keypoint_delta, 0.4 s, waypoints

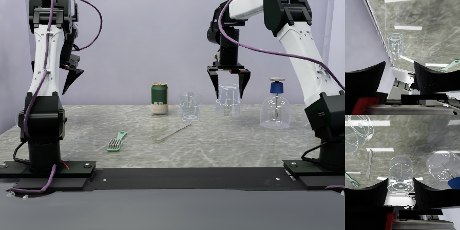R 177 194 1096, -1 100 10, 100 1 4, 70. L -384 170 1101, -28 96 -1, 96 28 -3, 86. Camera 303, 0 23 97, 100 0 0

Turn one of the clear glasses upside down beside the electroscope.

R501500499518500498482500496 L489519504490501480485488487
